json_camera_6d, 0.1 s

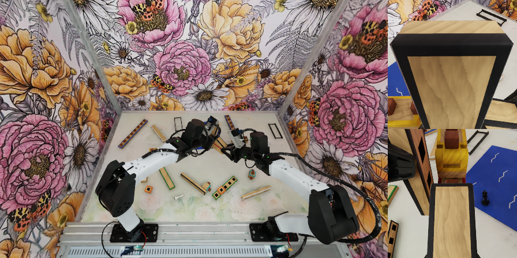R 153 98 837, -72 -9 68, 66 -38 65, 31. L 87 32 814, 61 -16 78, 71 54 -45, 31. Camera 866, 1 -64 -77
{"right": {"position": [0.153, 0.098, 0.837], "rotation": [-0.203, -0.921, -0.332, 0.658, -0.379, 0.650], "gripper": 0.031}, "left": {"position": [0.087, 0.032, 0.814], "rotation": [0.351, -0.827, -0.439, 0.713, 0.540, -0.447], "gripper": 0.031}}

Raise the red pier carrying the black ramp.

{"right": {"position": [0.131, 0.110, 0.813], "rotation": [-0.215, -0.910, -0.353, 0.554, -0.412, 0.723], "gripper": 0.000}, "left": {"position": [0.093, 0.019, 0.808], "rotation": [0.314, -0.815, -0.487, 0.713, 0.541, -0.446], "gripper": 0.000}}
